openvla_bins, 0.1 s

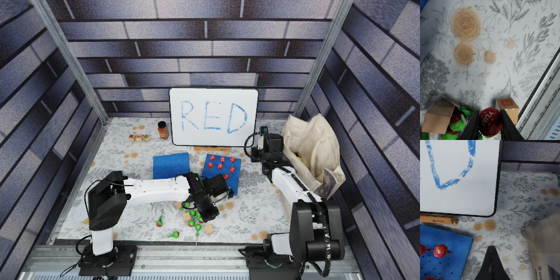R 213 37 887, -3 -24 97, 100 -4 2, 0. L 5 300 803, 24 66 72, 43 59 -68, 25. Camera 873, 0 -64 -77

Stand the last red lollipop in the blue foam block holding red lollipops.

128 128 128 128 128 128 0 121 122 123 127 125 129 0
